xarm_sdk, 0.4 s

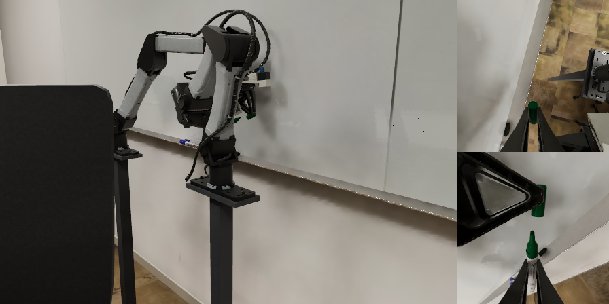R 196 -104 138, 97 9 -25, -16 -55 -82, 13. L 238 -170 180, 14 -51 -85, -96 -27 1, 14. Camera -624 -1083 330, 63 75 -22, 77 -64 0
right.set_servo_cartesian([196.2, -104.3, 138.0, -106.7, -31.3, -75.9])
right.set_gripper_position(118)
left.set_servo_cartesian([238.1, -170.4, 180.4, 179.6, -31.9, -74.0])
left.set_gripper_position(125)

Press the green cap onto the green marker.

right.set_servo_cartesian([199.2, -107.1, 144.0, -104.8, -29.2, -77.9])
right.set_gripper_position(0)
left.set_servo_cartesian([225.6, -174.7, 193.5, 177.8, -33.8, -74.0])
left.set_gripper_position(0)
